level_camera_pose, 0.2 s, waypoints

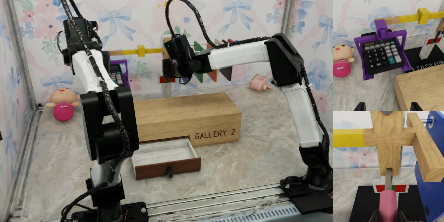R 21 461 1154, -22 36 91, 98 4 21, 18. L -209 374 956, 4 45 89, 100 0 -4, 44. Camera 701, 0 49 87, 100 0 0
R505615539478536591598504521018 L448593489504545589600500496044

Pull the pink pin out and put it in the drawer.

R508616531480540589598501521000
